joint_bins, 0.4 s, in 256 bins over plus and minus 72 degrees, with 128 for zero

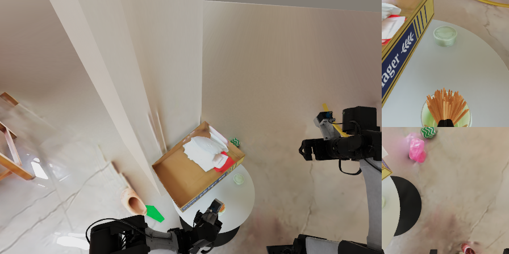R joints -14 76 98 -82 -5 -12, 276 -362 321, 51 -2 -86, -1 -100 2, 95. L joints -78 93 24 39 -34 -18, 168 -24 73, 69 -58 -42, -65 -76 -1, 2. Camera -71 68 894, 64 -1 -77, -5 -100 -3

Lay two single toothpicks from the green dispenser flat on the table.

128 128 128 128 128 128 255 130 100 133 100 132 123 0
